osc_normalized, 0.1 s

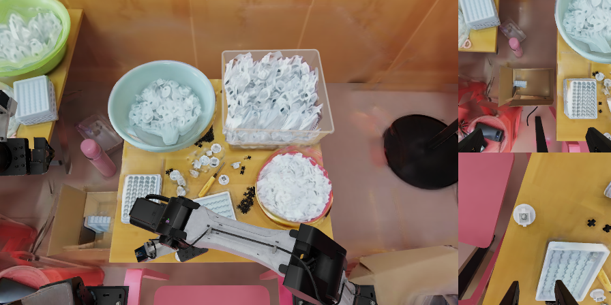R 144 49 92, 4 0 -100, 92 38 3, 34. L 274 360 308, 45 0 -90, 2 -100 1, 95. Camera 8 -32 927, 40 -2 -92, 0 -100 2

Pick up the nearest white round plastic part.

[-0.009, 0.022, -0.031, -0.001, 0.003, -0.005, 0.31, 0.000, 0.000, 0.000, 0.000, 0.000, 0.000, -1.00]
